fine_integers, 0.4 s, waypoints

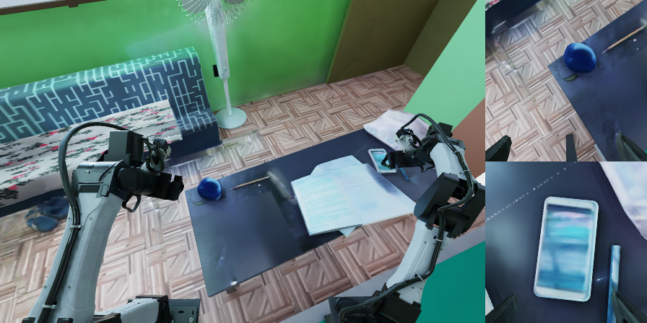R 519 -553 64, 49 6 -87, 12 -99 -1, 84. L 303 282 267, 49 -13 -86, -24 -97 1, 92. Camera -40 50 802, 62 2 -79, -1 -100 -3
51923,-55347,6422,-29985,-1784,-7871,8379,30302,28228,26724,29454,-3499,7949,9180

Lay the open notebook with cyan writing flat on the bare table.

48082,-55693,8827,-29501,-4547,-7786,7836,31814,21475,24541,27743,-6715,8112,9180
